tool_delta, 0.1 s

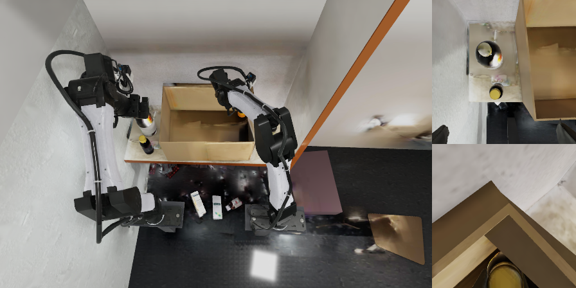R 111 783 612, 45 73 50, 74 0 -67, 27. L -271 595 433, 1 89 46, 100 1 -5, 92. Camera 1269, -1 89 46, 100 1 0

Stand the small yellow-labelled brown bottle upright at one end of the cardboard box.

R502500497501499501511 L500500500
